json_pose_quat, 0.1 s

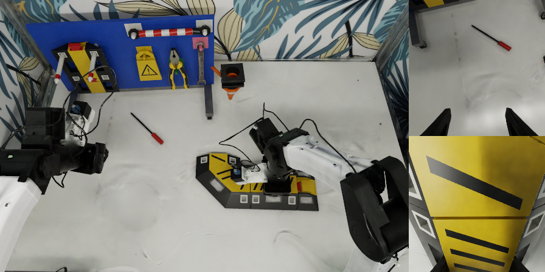R 288 -172 18, 0 -6 -100, 100 -3 0, 52. L 312 284 188, 52 -10 -85, -19 -98 0, 63. Camera -10 -2 861, 48 2 -88, 1 -100 -2
{"right": {"position": [0.288, -0.172, 0.018], "rotation": [0.019, 0.718, 0.696, -0.021], "gripper": 0.052}, "left": {"position": [0.312, 0.284, 0.188], "rotation": [0.026, 0.958, -0.092, 0.272], "gripper": 0.063}}

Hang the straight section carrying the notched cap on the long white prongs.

{"right": {"position": [0.285, -0.148, 0.022], "rotation": [0.010, 0.724, 0.690, -0.012], "gripper": 0.041}, "left": {"gripper": 0.064}}
